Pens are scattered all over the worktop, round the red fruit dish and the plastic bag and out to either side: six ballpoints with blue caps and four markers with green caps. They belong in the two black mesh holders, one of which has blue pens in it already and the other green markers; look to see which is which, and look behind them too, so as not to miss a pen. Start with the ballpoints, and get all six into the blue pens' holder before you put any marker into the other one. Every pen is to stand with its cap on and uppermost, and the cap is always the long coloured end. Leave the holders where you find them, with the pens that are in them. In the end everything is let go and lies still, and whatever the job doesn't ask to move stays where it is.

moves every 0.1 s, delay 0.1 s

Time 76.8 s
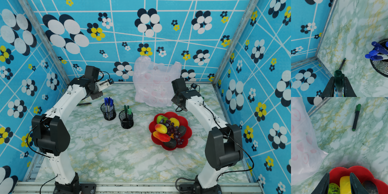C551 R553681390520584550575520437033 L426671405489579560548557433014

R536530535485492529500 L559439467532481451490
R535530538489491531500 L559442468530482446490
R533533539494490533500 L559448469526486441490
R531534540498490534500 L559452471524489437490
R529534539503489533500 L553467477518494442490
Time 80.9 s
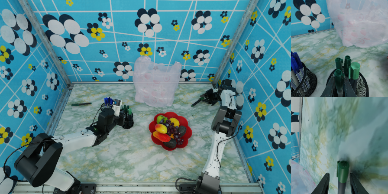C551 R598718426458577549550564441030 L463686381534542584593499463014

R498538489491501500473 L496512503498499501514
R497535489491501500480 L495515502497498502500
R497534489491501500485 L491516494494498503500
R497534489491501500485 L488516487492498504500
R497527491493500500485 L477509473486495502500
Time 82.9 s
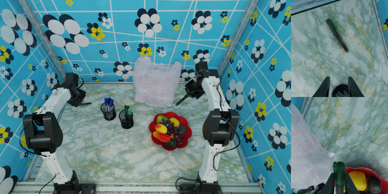C551 R558675400489594534566532432016 L393690402484590540538468587030

R453451466517493470490 L451557522491466484500
R452453474521491470490 L454556519492469486500
R449457483525490472490 L465547511493477489500
R446457491529490473490 L474538505494485493500
R442458498534491476490 L488528494493491495500
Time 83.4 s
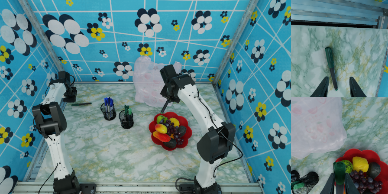C551 R528661385508586550588517456016 L374705417484593533498466594033

R439457502537492478490 L495521490493495496500
R436457503541495482490 L498519488492497497500
R432457505543498486490 L498520487492498497500
R430469506543503491490 L498520488492498497500
R427480507541506495490 L498521487492498497500
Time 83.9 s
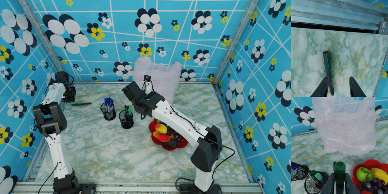C551 R497653381510562578598507482016 L372706418484593533494465594033

R439498508534507499490 L497519488493498497500
R450506509529508503490 L498513490494498498500
R479510512519508502490 L498506494497499499500
R498510514512508501490
R511500512508508502490
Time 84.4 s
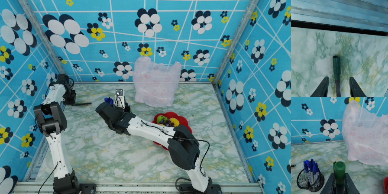C551 R467662381507533594600503491016 L371712415486596526491473596033

R513492509507508503490 L501498501
R513489508506507503490 L500498501
R513491506506507502490 L500498501
R513492506505507502490 L500498501
R513492505505507502490 L500498501
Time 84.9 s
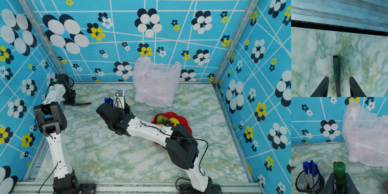C551 R467663382508531595599504490016 L371712415486596526491473596033

R511492505504506501490
R508493503503504501490
R504495501502503501490
R502497499
R501498499
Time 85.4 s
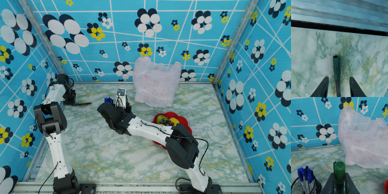C551 R470662383513527595599505485016 L371712415486596526491473596033

hold
hold
hold
hold
hold
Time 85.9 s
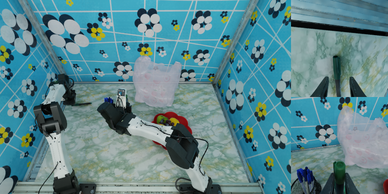C551 R470662383514527595599506484016 L371712415486596526491473596033

hold
hold
R498504499501499502490 L499507503501499500500
R496509499503500504490 L498515506501498501500
R496525496504500504490 L498521505
R495536495505501504490 L499527501498498500500
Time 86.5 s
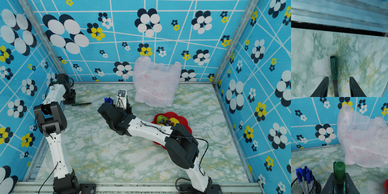C551 R470664383514527595598507484016 L371711416485595528491470595033

R494548492504500503490 L500532498496498499500
R491554490504500501490 L500534495495498499500
R491554490502500499490 L501532494494498499500
R493550491501500498490 L501528493495498499500
R495535494501500498490 L502529491493498499494
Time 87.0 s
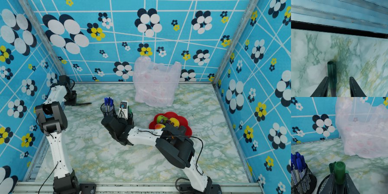C551 R470683380514525596598506484016 L371716417485595528489470595033

R497523496501500499490 L503531488492499499494
R497514497501500499518 L504534486491499498485
R498510497500500499518 L504538485490499498488
R499512497499500498515 L504537485490499498478
R500514496499500497500 L504533486491500498483
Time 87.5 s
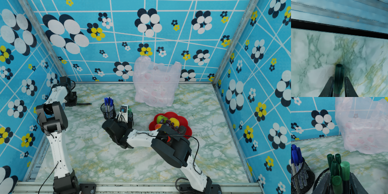C551 R470688379514524596598506484032 L371719417486595526488472595016

R501512488497500495500 L503529487492500499487
R502510479496500493500 L503529487492500499488
R506498465491496488500 L503523488493500499488
R510485455488492485500 L502518488494499499490
R530472459480487483500 L502500489495499500490
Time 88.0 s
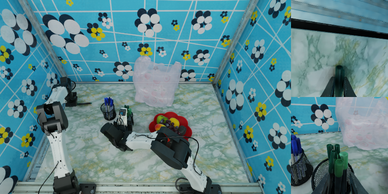C551 R470690373515528595599498485032 L371719417486596526488472595014

R546467468474482482500 L502484490497498500490
R563477476469480484519 L508461492500496499490
R573489482466479484519 L513438496505493499490
R576498483466480488529 L527415502514491499490
R574501481467480493519 L540396508524490499490
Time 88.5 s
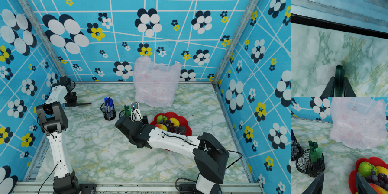C551 R492673364504551586599485504055 L372715414487596523484475595014

R573499479472483498510 L554394505528495499490
R572497479476485502500 L560404501529498499490
R569496479482488505500 L561419496528507502490
R566495480486490506500 L561429494528513505490
R563498480491494506500 L561433490528523513490
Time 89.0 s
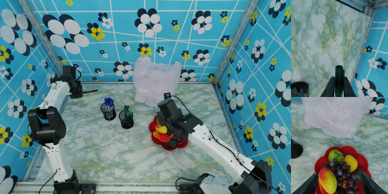C551 R529665361498570571599492511069 L395683412488586549484450585014

R560499482494496506500 L561431489529530520490
R555503483496499504500 L561432487530536527490
R550503486498501503500 L560433486532539531490
R534504490499501502500 L557438485533539535490
R523504493499501502500 L556440484534539537490
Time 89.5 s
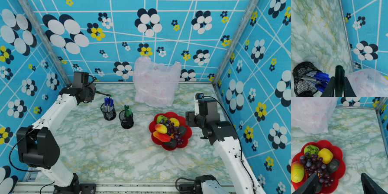C551 R559662356503572569600498498069 L422666402498569573531431566014

R507503497499497502500 L555442484536538539490
R498504499499495502500 L554443482538536540490
R494503500499494502500 L551446481540533542490
R493503500500495502500 L550448481542531542490
R493503501500495502500 L548452482544528542490
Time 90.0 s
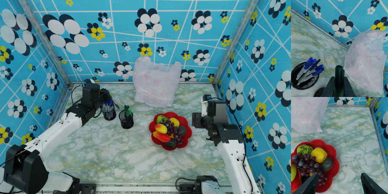C551 R564662354505572569600498495069 L446658391516545588582445513013

R494502501500496502500 L547455482545525541490
R495501502500496501500 L544467486541521535490
R497500502 L541476489538518529490
R498500502 L527489498526511517490
L517505505515506509490
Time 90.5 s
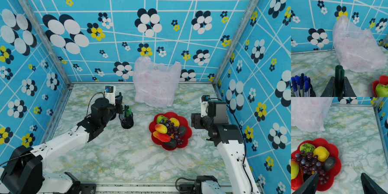C551 R563663354501572569600499499069 L463657384532525591595487471013

L508499507510502503490
L505489504509501499490
L503479501510501497490
L502477501509501497490
L502480500508501497490
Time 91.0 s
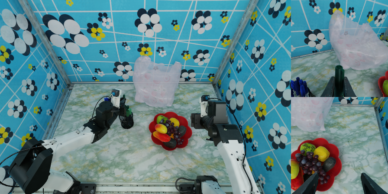C551 R563663354500573569600500500069 L467663385534523591594499465013

L502481500508501497490
L502482500507500497490
L501485499506500498490
L501489499504500498490
L500493499
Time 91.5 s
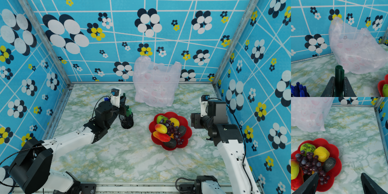C551 R563663354500572569600500500069 L468660385535518592594499465013

L499496499
L499497499
L499498499
hold
hold
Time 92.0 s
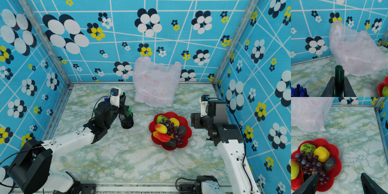C551 R563663354500572569600500500069 L468658385535515593594499465013

hold
hold
L500502499502500499490
L500503499505500497490
L498517497506500496490
L498528496507500495490
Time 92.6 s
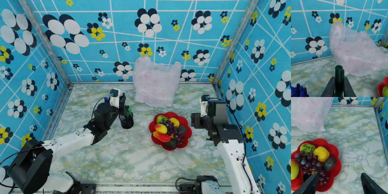C551 R563663354501572569600499500069 L467659384535512593594498465013

L498544496505500497490
L498552496503500498490
L498547496501500499490
L498539497501500500490
L500525499501500500490
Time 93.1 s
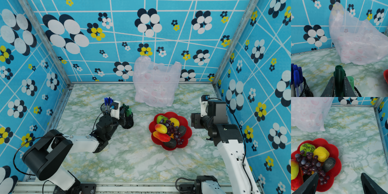C551 R563663354501572569600499500069 L465680381535513593594498465013

L500520500500500500490
L501513500500500501517
L500510500499500501517
L500510500498500501514
L499512501498500502500
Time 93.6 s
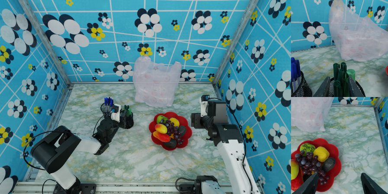C551 R563663354501572569600499500069 L465684380535513593594498465029

L497512495497500503500
L494511490496499503500
L490505479495499504500
L487495470495499504500
L484484465497499503500
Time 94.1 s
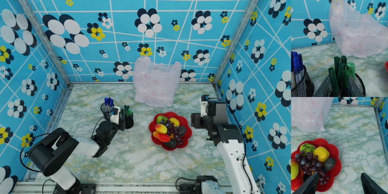C551 R563663354501572569600499500069 L463685376535515593594499465029

L483483464497498503500
L485487468496498503521
L487490473495499503521
L491499481494499504532
L494508486494500504522
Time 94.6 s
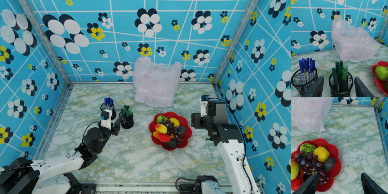C551 R563663354501572569600499500069 L458668362535507593593498465054

L498518493492500505511
L498522497492500505500
L499519499494500504500
L499514500495500503500
L500512500496500502500
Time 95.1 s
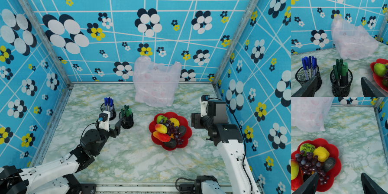C551 R563663354501572569600499500069 L457668360535510593593499464070

L500511500496500502500
L500509500497500501500
L500507501
L500506501
L500505501
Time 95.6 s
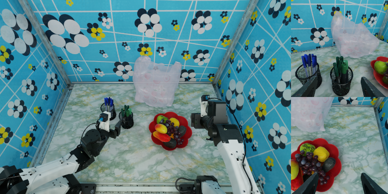C551 R563663354501572569600499500069 L457670360535513593593499465070

L500503500
hold
hold
hold
hold
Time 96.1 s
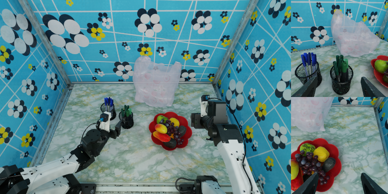C551 R563663354501572569600499500069 L457671360535514593594499465070

hold
hold
hold
hold
hold
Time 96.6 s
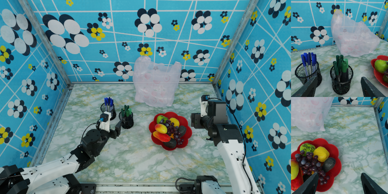C551 R563663354501572569600499500069 L457671360535514593594499465070

hold
hold
hold
hold
hold
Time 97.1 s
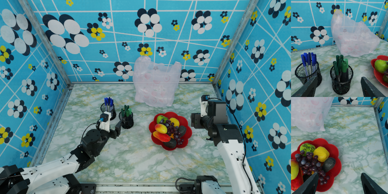C551 R563663354501572569600499500069 L457671360535514593594499465070

done
